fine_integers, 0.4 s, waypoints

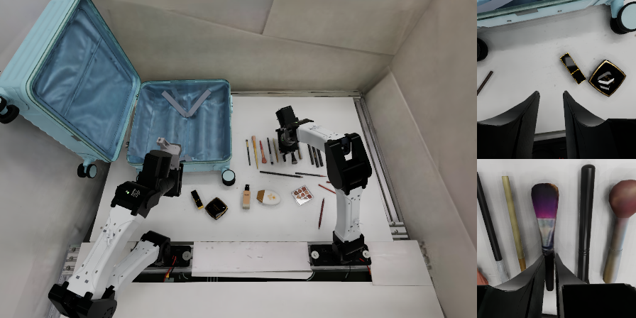R 427 -155 18, 40 3 -92, 6 -100 0, 11. L 198 249 188, 65 -11 -75, -17 -98 0, 28. Camera -168 40 965, 51 0 -86, -1 -100 0
42701,-15497,1772,-30596,-880,-6420,1071,19805,24879,18766,28713,-2548,10913,2778

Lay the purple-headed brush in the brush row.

42876,-15704,1866,-30662,-908,-6527,0,19793,24900,18758,28727,-2518,10908,2845
